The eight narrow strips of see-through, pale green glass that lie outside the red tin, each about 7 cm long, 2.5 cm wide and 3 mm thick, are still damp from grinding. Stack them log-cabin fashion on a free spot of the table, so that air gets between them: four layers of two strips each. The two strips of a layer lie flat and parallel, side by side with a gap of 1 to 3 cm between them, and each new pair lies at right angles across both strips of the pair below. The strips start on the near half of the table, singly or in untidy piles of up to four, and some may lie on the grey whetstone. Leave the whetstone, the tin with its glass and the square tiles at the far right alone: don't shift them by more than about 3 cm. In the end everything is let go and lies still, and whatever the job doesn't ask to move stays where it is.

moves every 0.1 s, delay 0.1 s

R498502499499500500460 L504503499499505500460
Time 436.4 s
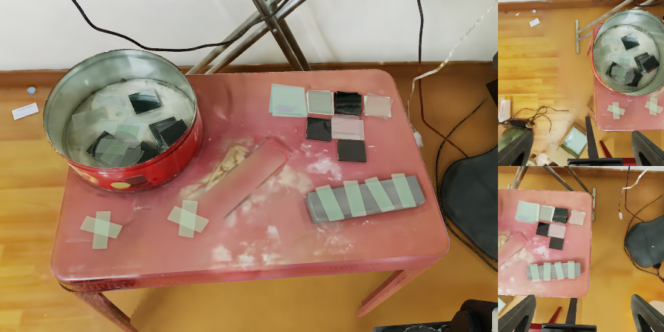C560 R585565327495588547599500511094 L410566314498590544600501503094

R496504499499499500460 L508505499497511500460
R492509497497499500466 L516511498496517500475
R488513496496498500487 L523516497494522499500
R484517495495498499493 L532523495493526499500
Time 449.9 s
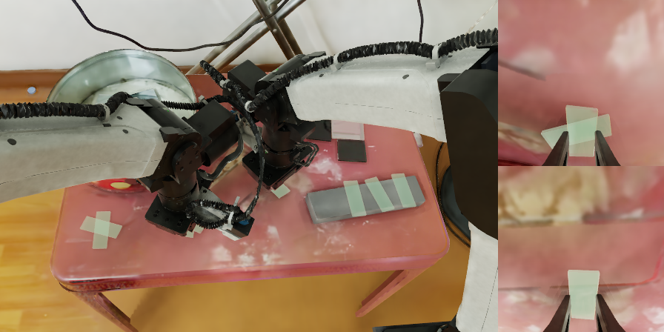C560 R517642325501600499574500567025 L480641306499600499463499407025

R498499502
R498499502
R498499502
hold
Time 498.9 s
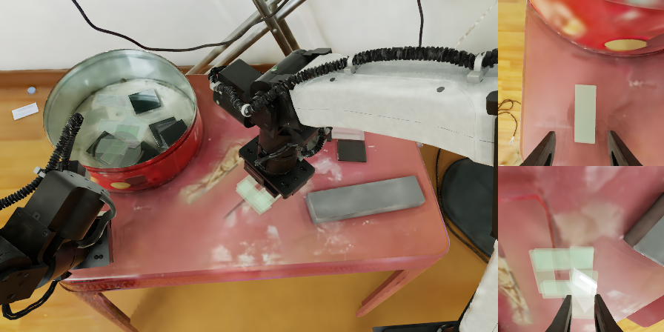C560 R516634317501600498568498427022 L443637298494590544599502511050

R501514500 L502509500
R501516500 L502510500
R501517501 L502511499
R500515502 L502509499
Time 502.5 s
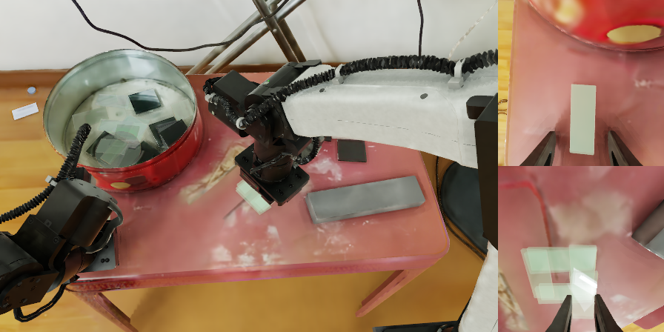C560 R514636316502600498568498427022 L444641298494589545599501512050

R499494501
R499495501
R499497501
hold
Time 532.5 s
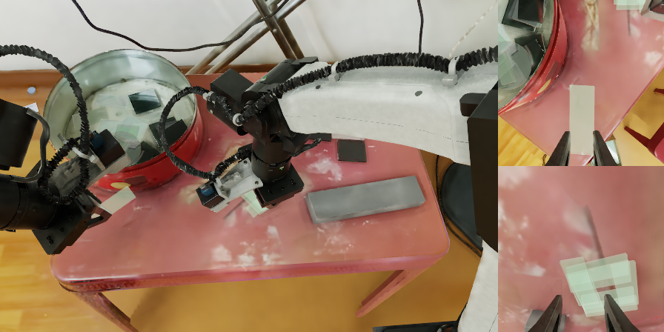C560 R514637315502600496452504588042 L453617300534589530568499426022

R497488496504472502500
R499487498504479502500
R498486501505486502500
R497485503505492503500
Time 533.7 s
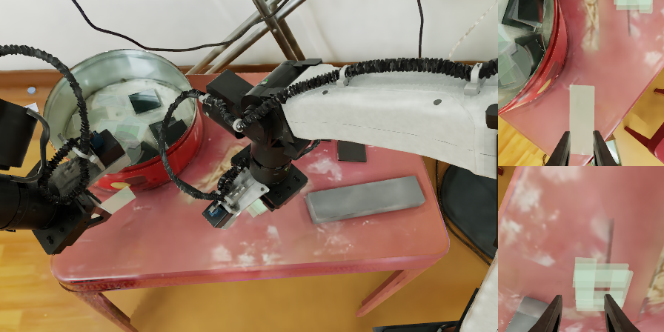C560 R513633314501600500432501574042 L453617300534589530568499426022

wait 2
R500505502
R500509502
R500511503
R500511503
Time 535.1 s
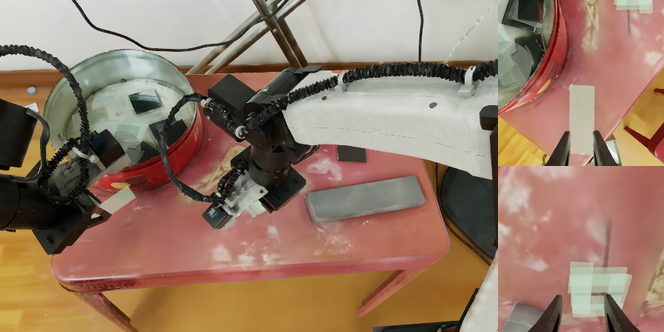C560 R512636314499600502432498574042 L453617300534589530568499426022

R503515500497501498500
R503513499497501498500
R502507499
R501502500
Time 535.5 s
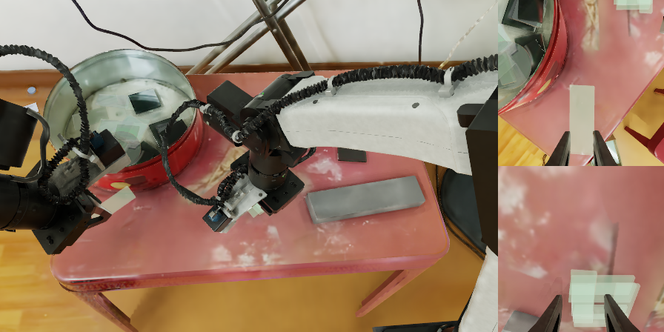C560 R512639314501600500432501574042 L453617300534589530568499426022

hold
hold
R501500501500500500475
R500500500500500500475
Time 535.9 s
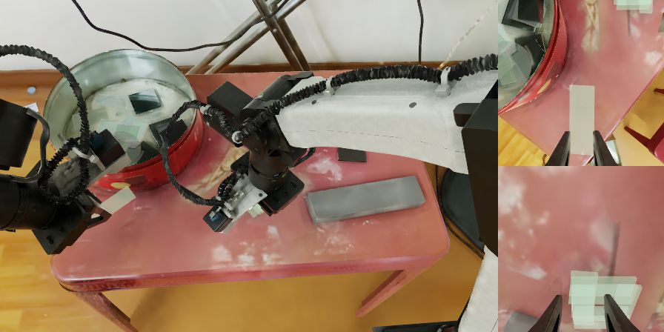C560 R513639314501600500432501574036 L453617300534589530568499426022

R500500500500500500486
R500500500500500500495
R500500500500500500495
R500500500500500500495
R500500500500500500505
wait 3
R498493501502500502500
R497486503503500504500
R500485504502499502500
R503484506500498500500
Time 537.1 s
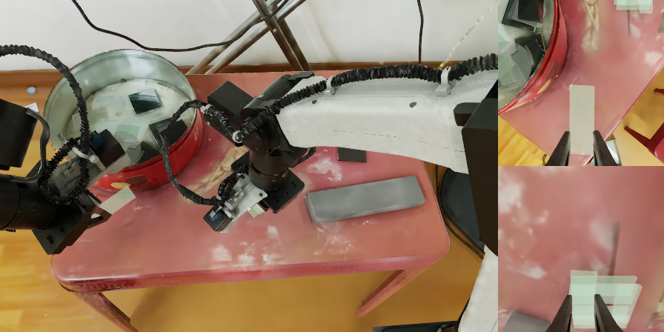C560 R513639314501600500432501574022 L453617300534589530568499426022

R506484508
R507484508
R507486506
R507486504500498500500
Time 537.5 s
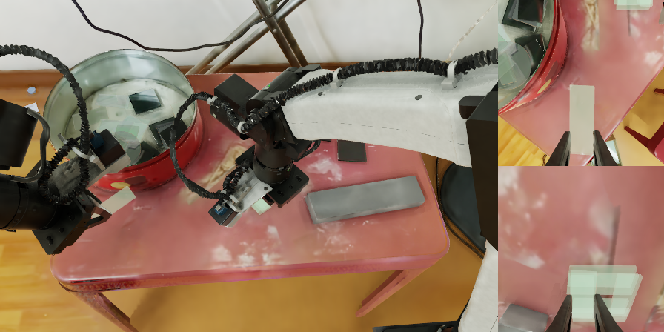C560 R515639317501600500432501573022 L453617300534589530568499426022

R507486504
R506486504
R504486502
R502486500
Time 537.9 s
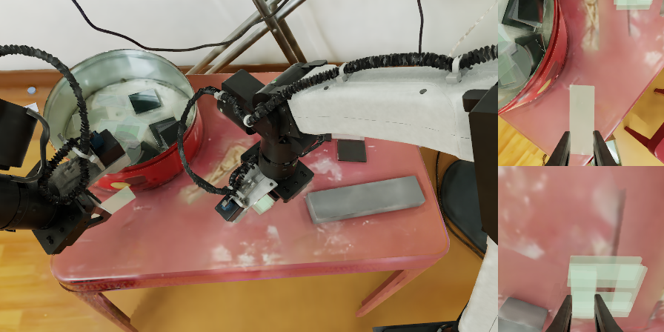C560 R517639318501600499431502573022 L453617300534589530568499426022

R501486499
R501486499
R501486499
R500487500
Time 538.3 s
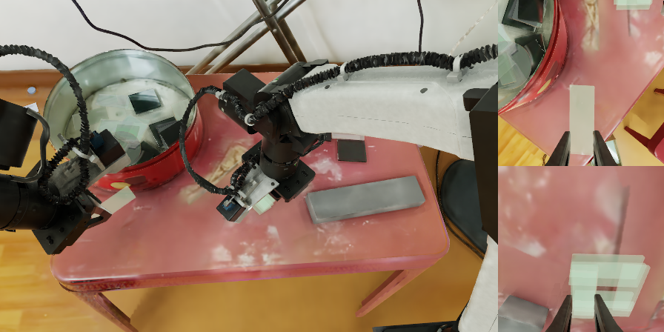C560 R517638318502600498431503572022 L453617300534589530568499426022

R498488501
R497491502
R498496502
hold
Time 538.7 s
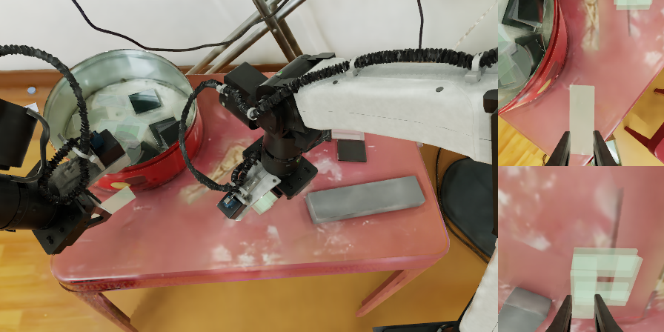C560 R517635318501600500431501572022 L453617300534589530568499426022

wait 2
R500504500
R500507500
R500510500
R500513501
R500516501
R500516501
R501515500
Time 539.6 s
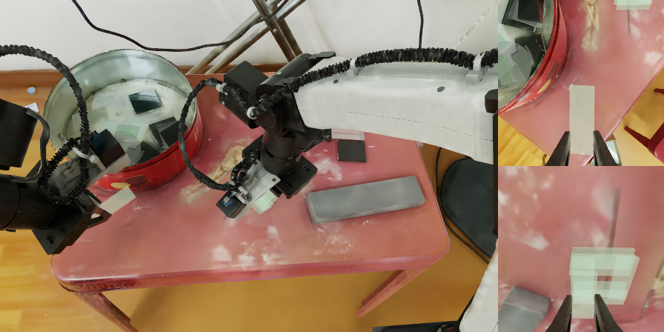C560 R517635318500600500431500572022 L453617300534589530568499426022

R502515499
R502515499
R502515499
R502514499
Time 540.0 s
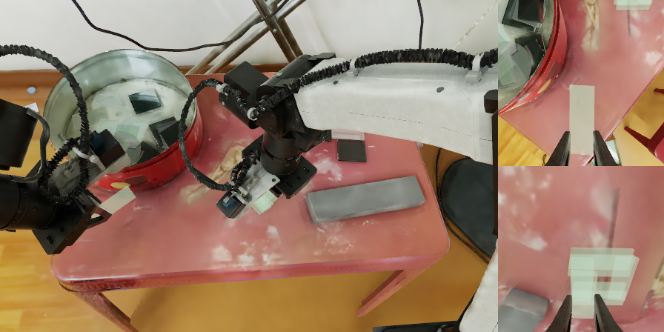C560 R517636318500600501431500572022 L453617300534589530568499426022

R502512499
R501510500
R501508500
R501505500
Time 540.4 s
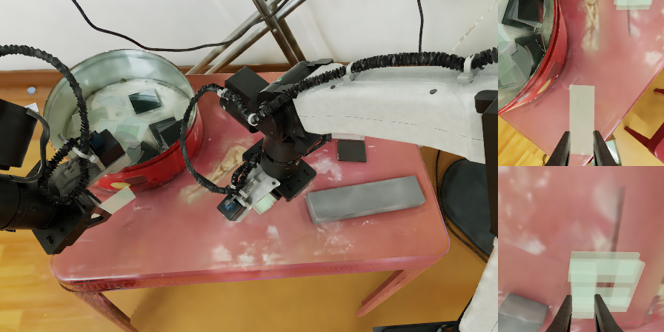C560 R517638318500600500431500572022 L453617300534589530568499426022

R501502499
hold
hold
R500500499500499500514
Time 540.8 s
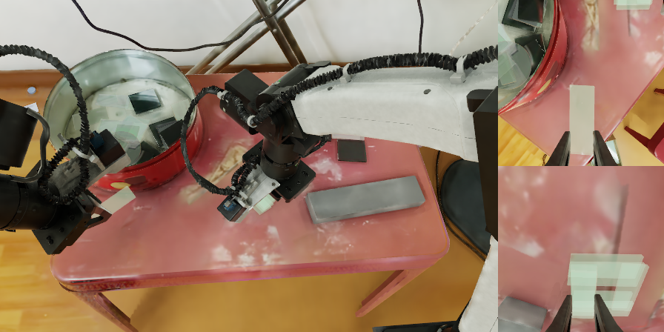C560 R517639318501600500431500572022 L453617300534589530568499426022

R500500499500499500511
R500500499500499500507
hold
hold
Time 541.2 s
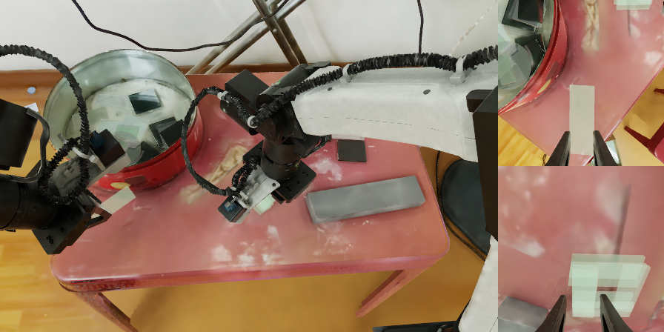C560 R517639318501600500430500572034 L453617300534589530568499426022

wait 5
R498492501502500502500
R497485503503500503500
R495477505505500505500
R493469506507500507500
R500465506507506507500
R508465506505511505500
R522467504502518503500
R534468502499523501500
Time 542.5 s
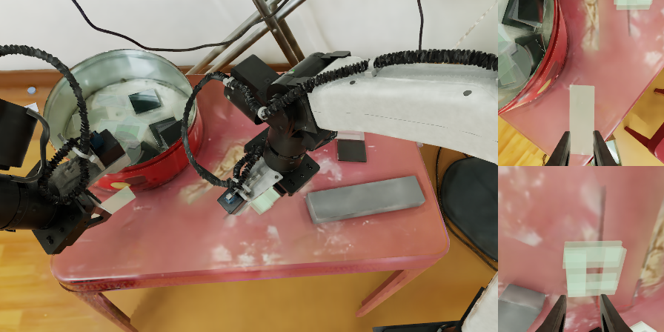C560 R517631321495600506434492575034 L453617300534589530568499426022

R542468500497525500518
R544467497497525500518
R539471495496522500510
R539473493496522500500
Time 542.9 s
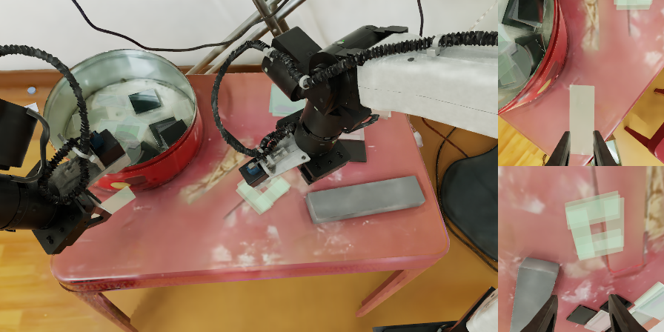C560 R530623323496600507453492588051 L453617300534589530568499426022

R540474493496522500500
R536477492496520500500
R538476492496521500500
R539477492496522500500
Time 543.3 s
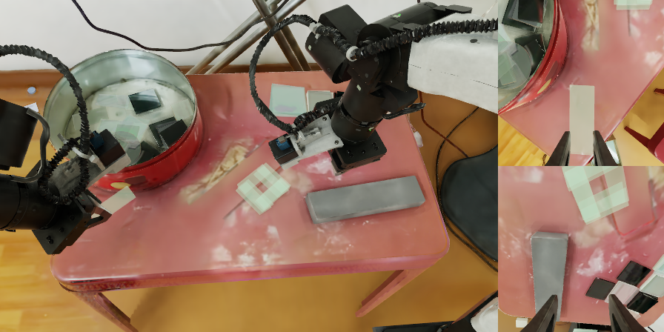C560 R541618324498600505471494596051 L453617300534589530568499426022

R534479492496520500500
R536479492497521501500 L505498502
R537479492497521501500 L511495504
R532480493498519501500 L512494506
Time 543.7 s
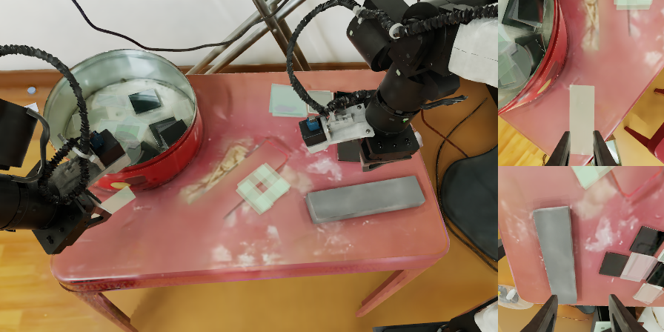C560 R554614325499600503491497600051 L454617301533589530567499426022

R534480493498520501500 L521490510
R535481494498521501500 L527488513
R530481495499519501500 L525489513501497500500
R527482496499518501500 L527498516501496499500
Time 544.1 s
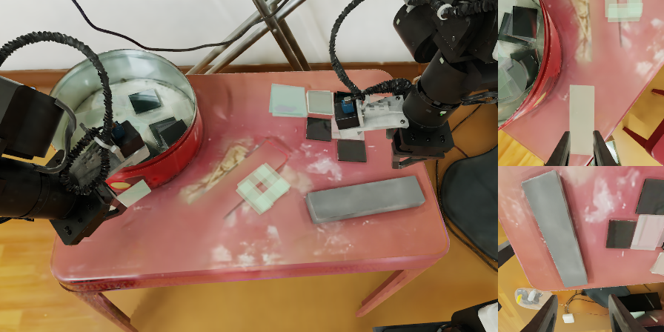C560 R566613324501600500511500599051 L461614303534590528565499424022

R522482497500517501500 L530506518501495499500
R521482498501517501500 L534510520501496499500
R519483499501517500500 L538509523503496499500
R515484499502516500500 L540507526505495498500
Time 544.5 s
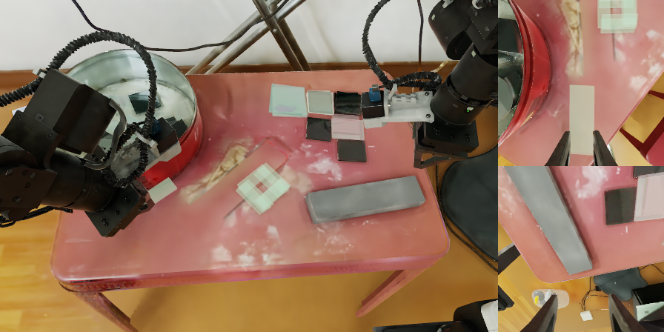C560 R573612324501600498525502597051 L470618306532591525566498425022

R511485499502515500500 L539505526505495498500
R508486499502511500500 L540507526505495497500
R505486498502508500500 L541507527505496497500
R502486498502505500500 L540507525505496498500
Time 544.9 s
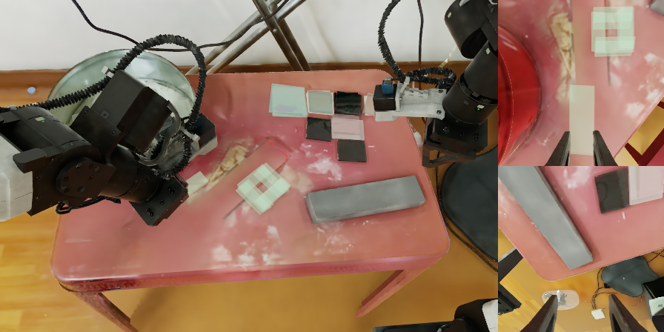C560 R575612324501600498534502594051 L482622311532591526567498426022

R502486498502504500500 L541508524504496498500
R502486498502504500500 L541508524504496498500
R502486498502504500500 L539509523504496498500
R501487499502503500500 L534510520503497498500
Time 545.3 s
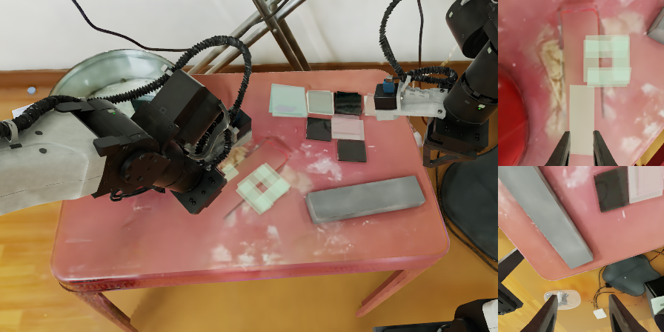C560 R576610324501600498536502593051 L494626317532591528568499426022

R501491499 L529509517503497498500
R500496499 L524508514503497498500
L521507512503498498500
L517506510503498499500
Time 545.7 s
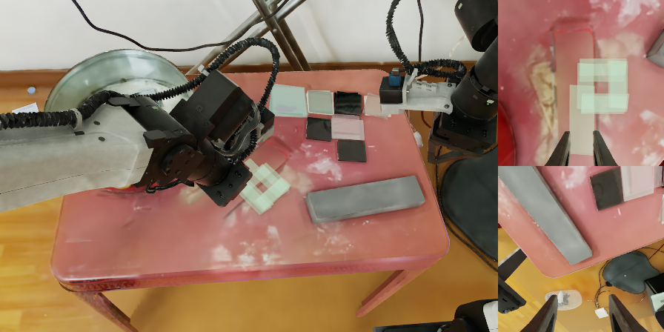C560 R576608324501600499537501593051 L501629320532590528568499427022

L515505509502498499500
L514505508502498499500
L514505507
L513506506
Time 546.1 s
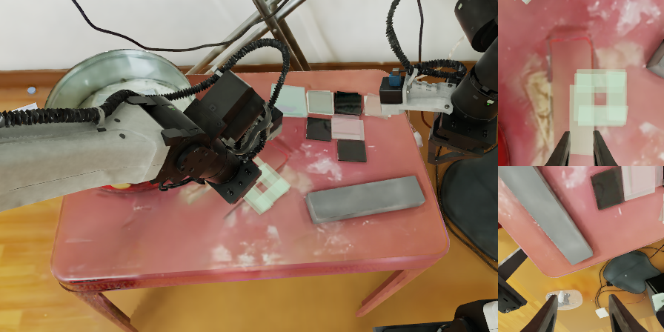C560 R576608324501600499538501593051 L504630322532590529569499428022

L513506506
L511505506
L509504506
L507503505
